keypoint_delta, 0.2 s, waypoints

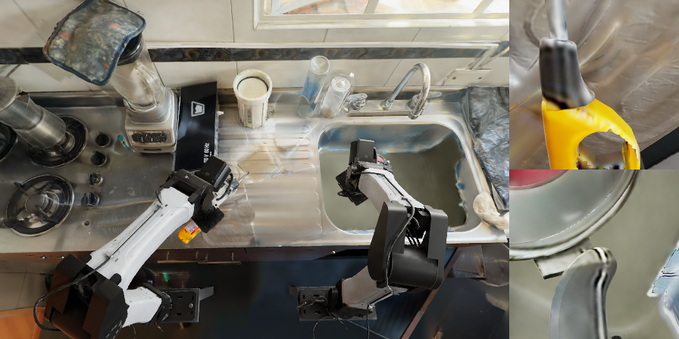R 314 844 261, 24 96 14, 52 -1 -86, 26. L -132 763 158, -5 100 -1, 69 3 -72, 41. Camera 841, 0 93 37, 100 0 0

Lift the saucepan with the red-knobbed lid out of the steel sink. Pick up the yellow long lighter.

R501444490524496485498496530 L495470495486499534538502470
